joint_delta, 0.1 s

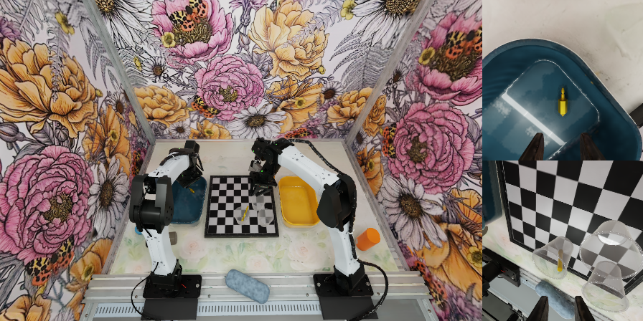R joints 35 124 117 -80 -27 23, 304 5 151, -23 39 -89, 18 -89 -43, 24. L joints -6 112 85 -54 -11 -50, 402 295 79, 17 17 -97, 70 -71 0, 32. Camera -126 68 879, 64 -1 -77, -1 -100 1

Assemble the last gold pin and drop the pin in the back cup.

R509543523466479480501 L500500500500500500501
